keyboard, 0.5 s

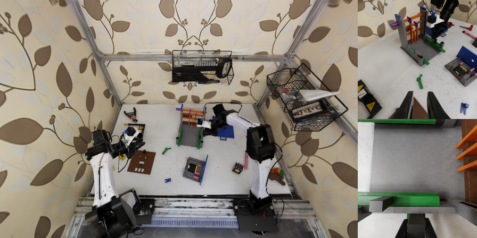R 169 827 549, -50 86 9, 18 0 98, 15. L -192 647 376, 71 43 56, 62 0 -79, 19. Camera 889, -1 78 63, 100 1 0

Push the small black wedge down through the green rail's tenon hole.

R> a1 r3 w1 z11
